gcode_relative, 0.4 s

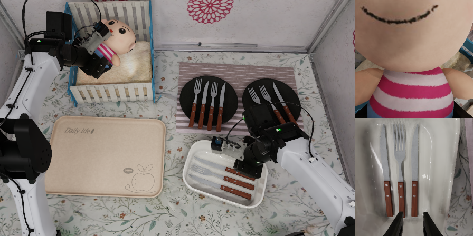R 243 -203 92, 6 18 -98, 94 -33 0, 29. L 570 225 159, 52 -36 -77, -66 -75 -10, 75. Camera 5 0 858, 45 -3 -89, -1 -100 3

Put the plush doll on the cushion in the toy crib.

T1 G91 G1 X1.8 Y-0.2 Z-29.5 A-0.1 B0.3 C0.0 S28.2
T2 G91 G1 X7.4 Y0.2 Z-27.3 A0.6 B2.1 C0.6 S34.1
